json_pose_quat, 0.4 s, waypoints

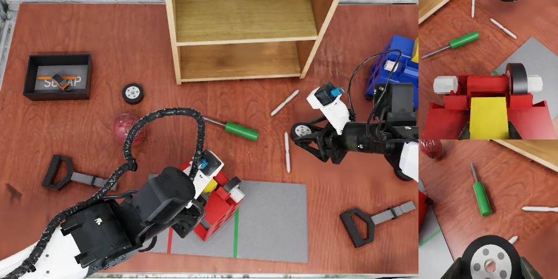R 339 -184 103, 33 70 -63, 76 -60 -27, 52. L 204 38 155, 48 -49 -73, -73 -69 -1, 30. Camera 22 22 855, 37 0 -93, 0 -100 0
{"right": {"position": [0.339, -0.184, 0.103], "rotation": [0.290, -0.835, -0.344, -0.317], "gripper": 0.052}, "left": {"position": [0.204, 0.038, 0.155], "rotation": [0.140, 0.853, -0.371, 0.340], "gripper": 0.030}}

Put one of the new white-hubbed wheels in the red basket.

{"right": {"position": [0.290, -0.170, 0.126], "rotation": [0.321, -0.885, -0.247, -0.229], "gripper": 0.011}, "left": {"position": [0.211, 0.025, 0.184], "rotation": [0.218, 0.772, -0.473, 0.365], "gripper": 0.000}}
